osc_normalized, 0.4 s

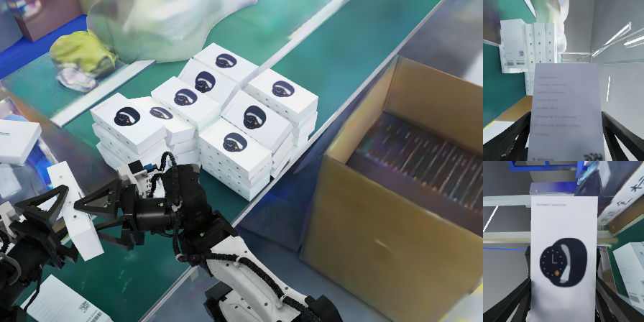R 255 -146 262, 73 68 0, -1 0 -100, 79. L 295 -138 263, 25 -97 -2, 2 -2 100, 94. Camera -203 -6 912, 40 -48 -78, -77 -63 -1

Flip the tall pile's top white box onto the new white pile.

[0.000, 0.008, -0.001, 0.000, 0.001, 0.010, -0.46, 0.000, 0.000, -0.002, 0.000, 0.000, 0.000, -0.48]
